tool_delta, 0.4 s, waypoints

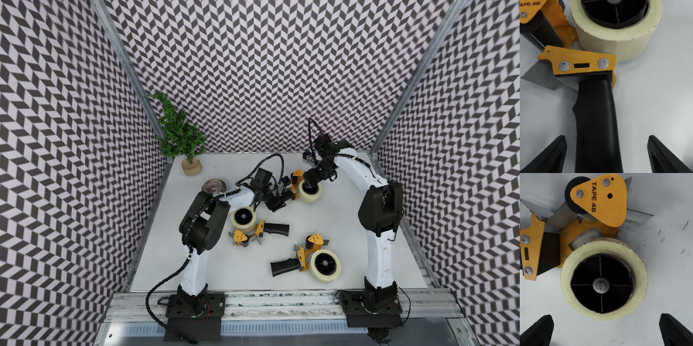R 240 759 572, -12 98 17, 85 1 53, 92. L 84 821 517, 61 73 30, 45 -1 -89, 72. Camera 881, -1 78 63, 100 1 0

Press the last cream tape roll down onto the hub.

R450504457499497498501 L482506411502500499501
